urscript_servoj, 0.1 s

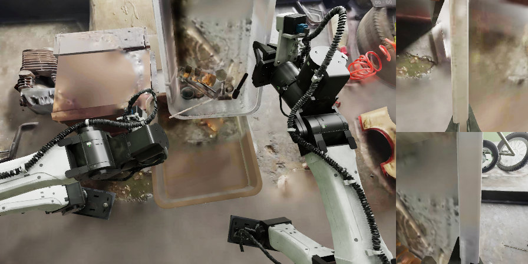R joints 19 77 75 -15 -12 1, 399 -116 602, 82 50 -28, 50 -86 -7, 6. L joints -58 66 58 -56 -7 -79, 158 75 408, 33 -30 -90, 31 -86 40, 6. Camera 21 0 1057, 31 -4 -95, 18 -98 10
servoj([0.3277, 1.3408, 1.3150, -0.2702, -0.2121, 0.0149]) # right
rq_move(238) # right
servoj([-1.0210, 1.1485, 1.0037, -0.9816, -0.1284, -1.3822]) # left
rq_move(239) # left

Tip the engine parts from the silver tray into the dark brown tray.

servoj([0.3648, 1.2095, 1.1365, 0.0266, -0.2499, -0.0542]) # right
rq_move(255) # right
servoj([-1.0138, 1.1475, 1.0470, -1.0116, -0.1273, -1.3746]) # left
rq_move(255) # left
